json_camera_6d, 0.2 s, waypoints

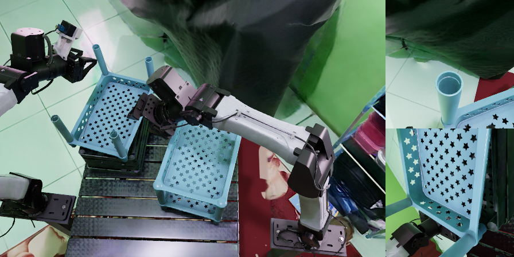R -134 -17 865, -69 19 70, 68 52 52, 70. L -304 -201 940, 50 -36 79, 81 52 -28, 54. Camera 984, 0 -48 -88
{"right": {"position": [-0.134, -0.017, 0.865], "rotation": [0.265, -0.835, 0.483, 0.678, 0.517, 0.522], "gripper": 0.070}, "left": {"position": [-0.304, -0.201, 0.940], "rotation": [0.307, -0.775, -0.552, 0.808, 0.519, -0.280], "gripper": 0.054}}

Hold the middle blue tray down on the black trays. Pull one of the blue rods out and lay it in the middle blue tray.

{"right": {"position": [-0.136, -0.012, 0.875], "rotation": [0.291, -0.827, 0.481, 0.702, 0.526, 0.480], "gripper": 0.070}, "left": {"position": [-0.304, -0.201, 0.940], "rotation": [0.308, -0.774, -0.553, 0.808, 0.520, -0.278], "gripper": 0.055}}
